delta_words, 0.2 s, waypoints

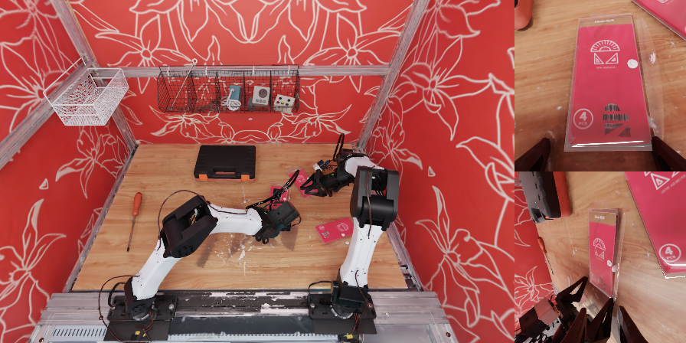R 186 760 588, -77 63 13, 62 78 -11, 30. L 59 832 518, 9 69 71, 98 5 -18, 93. Camera 848, 0 74 67, 100 0 0

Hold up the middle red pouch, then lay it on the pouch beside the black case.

R right 1 down 1 tipaway 0 close 1 L right 6 up 19 away 6 tipaway 3 ccw 1 tipright 2 open 1
